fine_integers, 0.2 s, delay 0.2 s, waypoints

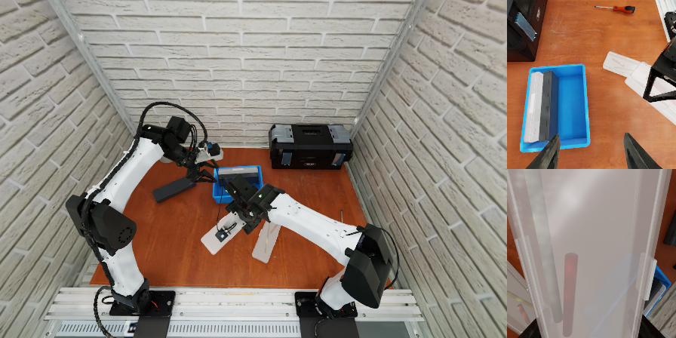R 241 -7 161, 21 34 -92, 63 67 39, 68. L 368 81 258, 1 -70 -72, -100 -2 0, 60. Camera -48 -57 800, 63 0 -78, 0 -100 1
24093,-699,16112,10821,27996,6165,6793,36807,8055,25757,17883,-17506,7253,5959

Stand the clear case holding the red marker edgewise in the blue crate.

27688,-862,19171,12271,23693,10253,2759,34002,9054,25792,17794,-17812,6908,5998
